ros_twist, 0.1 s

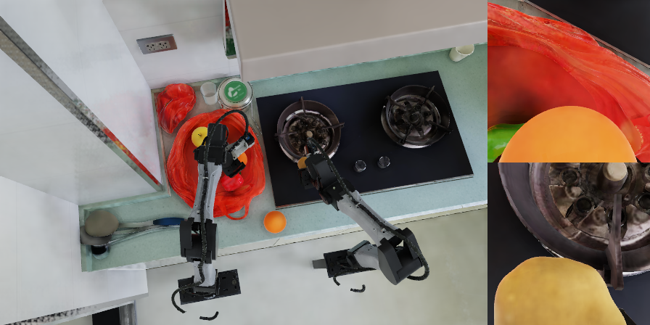R 330 -155 86, 55 5 -84, 9 -100 0, 65. L 399 96 117, 15 -37 -91, -89 -45 4, 71. Camera 32 111 1350, 28 -3 -96, -17 -99 -2

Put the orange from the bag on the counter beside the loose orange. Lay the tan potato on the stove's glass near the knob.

right_twist: {linear: {x: 0.000, y: 0.000, z: 0.000}, angular: {x: 0.00, y: 0.00, z: 0.00}}
right_gripper: {position: 0.061}
left_twist: {linear: {x: 0.000, y: 0.000, z: 0.000}, angular: {x: 0.01, y: 0.05, z: 0.03}}
left_gripper: {position: 0.066}
